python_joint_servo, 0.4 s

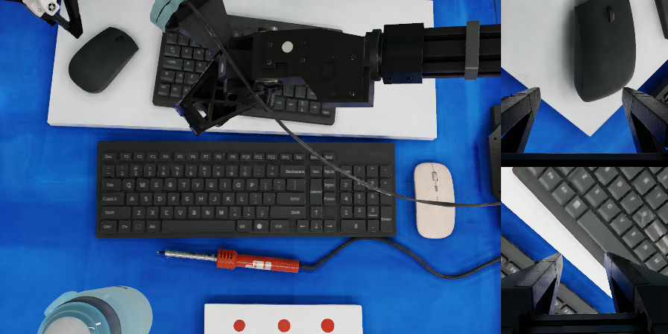R joints -6 23 -1 -10 53 47, 80 26 90, 18 24 -95, 67 -74 -6, 32. L joints 59 -2 42 -35 58 26, 180 244 81, -29 -41 -87, -51 -70 50, 61. Camera -159 17 764, 20 -5 -98, 1 -100 5
right.servo_j([-0.107, 0.405, -0.010, -0.180, 0.921, 0.828])
right.gripper.move(0.032)
left.servo_j([1.029, -0.035, 0.727, -0.619, 1.018, 0.455])
left.gripper.move(0.061)

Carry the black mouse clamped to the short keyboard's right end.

right.servo_j([-0.099, 0.549, -0.229, -0.261, 0.897, 0.777])
left.gripper.move(0.062)
